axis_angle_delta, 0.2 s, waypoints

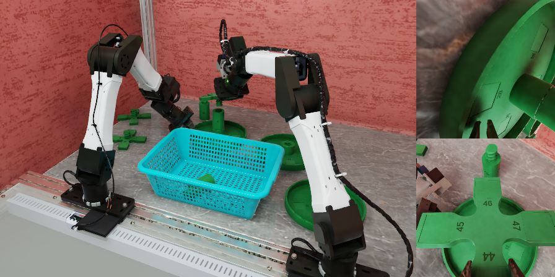R 447 119 172, 50 51 -70, 70 -71 -3, 32. L 429 212 24, 36 -59 -72, 47 -56 69, 7. Camera -559 -265 618, 80 35 -49, 40 -92 -1

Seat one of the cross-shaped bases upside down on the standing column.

right position: 0.0 -0.2 -0.7; rotation: -0.98 0.07 0.17 1.7; gripper: 0.0
left position: -1.5 0.1 -2.6; rotation: 0.16 0.99 0.00 5.6; gripper: 0.6
